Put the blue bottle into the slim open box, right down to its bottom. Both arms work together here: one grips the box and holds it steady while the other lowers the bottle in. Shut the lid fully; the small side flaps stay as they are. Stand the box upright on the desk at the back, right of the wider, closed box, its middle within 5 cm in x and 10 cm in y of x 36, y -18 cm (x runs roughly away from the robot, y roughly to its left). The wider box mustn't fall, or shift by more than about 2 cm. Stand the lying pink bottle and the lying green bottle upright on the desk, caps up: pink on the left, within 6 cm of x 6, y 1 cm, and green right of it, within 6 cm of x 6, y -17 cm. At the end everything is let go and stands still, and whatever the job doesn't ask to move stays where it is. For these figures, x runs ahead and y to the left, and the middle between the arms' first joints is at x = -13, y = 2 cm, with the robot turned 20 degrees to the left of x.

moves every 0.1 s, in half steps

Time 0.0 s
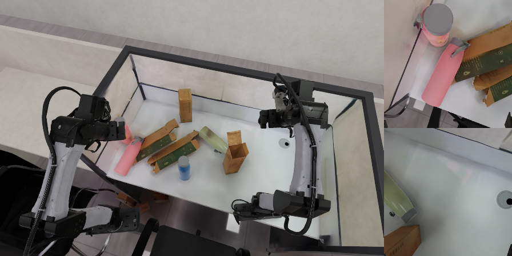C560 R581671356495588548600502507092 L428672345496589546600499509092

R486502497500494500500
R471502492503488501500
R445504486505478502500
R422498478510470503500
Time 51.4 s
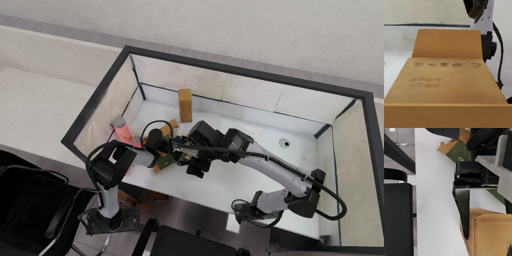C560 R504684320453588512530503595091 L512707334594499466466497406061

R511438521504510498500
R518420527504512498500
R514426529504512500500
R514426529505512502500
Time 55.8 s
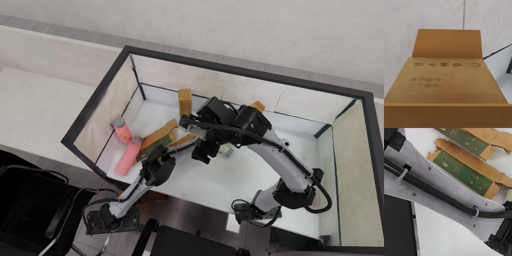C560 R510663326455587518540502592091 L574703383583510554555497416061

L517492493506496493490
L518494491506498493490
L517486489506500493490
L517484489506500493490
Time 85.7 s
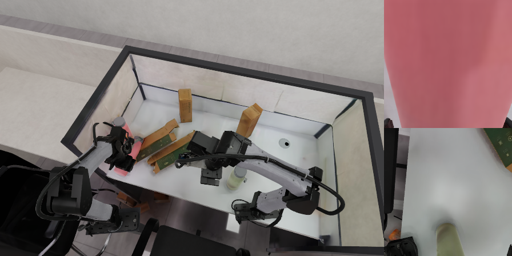C560 R517686314480597512512490599091 L420741336492600502594508467082

R466432507492522544500 L507506501
R473438507494518539500 L505506502
R477442507495516535500 L505506502
R478442509496514534500 L505506502
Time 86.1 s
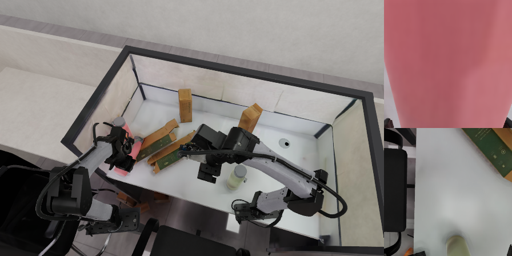C560 R514681315469594511522496597091 L420741336492600502594508467082

R480444508498512531500 L505506502
R481446508499510529500 L505506502
R483450507500508526500 L505506502
R483452507502508525500 L506504500
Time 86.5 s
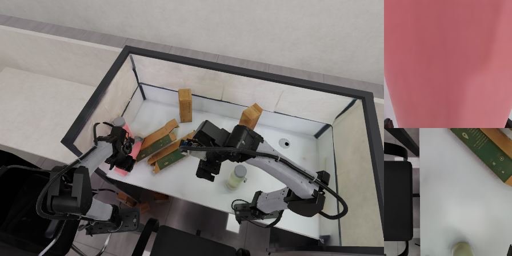C560 R513678315463592510527500596091 L421741336492600501594508467082

R483450507502508525500 L504502500
R484448509502508525500
R488452507501506523500
R490458506502504521500
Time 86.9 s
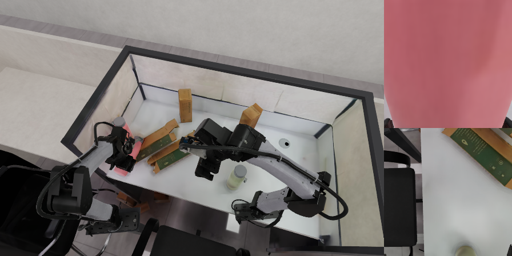C560 R512676315460591510529502596091 L421741336492600501594508466082

R491462506503504518500
R491462506505502517500
R491464506505502517500
R491464506505502517500
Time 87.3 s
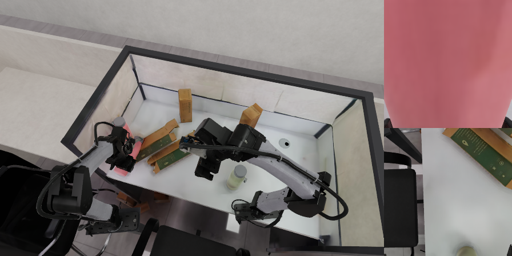C560 R512676315459591510530503595091 L421742336492600501594508466082

R491464506505502517500
R491466506504502516500
R493466505504502516500
R493466505504502516500
R493466505504502516500
R491466506504502516500
R493466505504502516500
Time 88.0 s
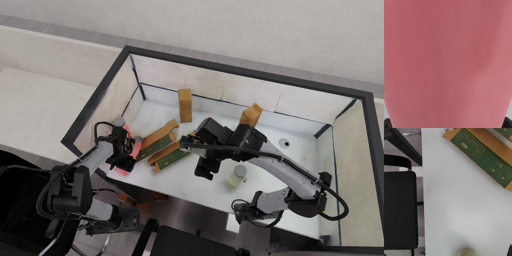C560 R511675316458590511530503595091 L421742336492600501594508466082

R495470504503502514500
R495474504505502511500
R493476505504500509500
R493476505504500509500
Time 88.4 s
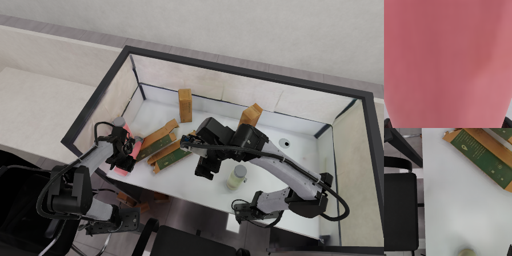C560 R511674316456589511530503595091 L421742336492600501594508466082

R493478505504500509500
R495480504504500509500
R495480504504500509500
R495482504504500509500
R495482504504500509500
R495482504503500507500
